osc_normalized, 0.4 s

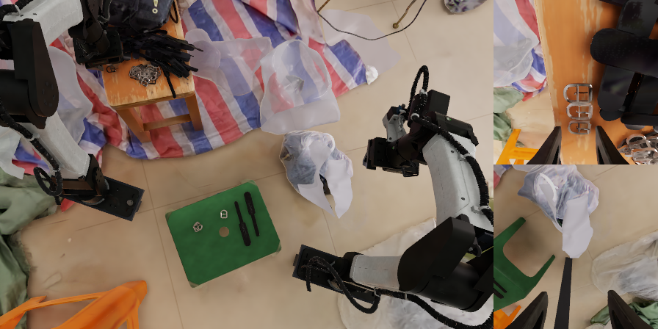R 278 -309 462, -1 0 -100, 18 -98 0, 58. L 304 402 411, -2 0 -100, 54 -84 -1, 33. Camera -4 4 1239, 22 -2 -98, 32 -94 9

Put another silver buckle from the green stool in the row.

[0.000, 0.000, 0.000, 0.000, 0.000, 0.000, -0.24, -0.109, -0.210, 0.154, 0.013, -0.001, -0.276, 0.30]
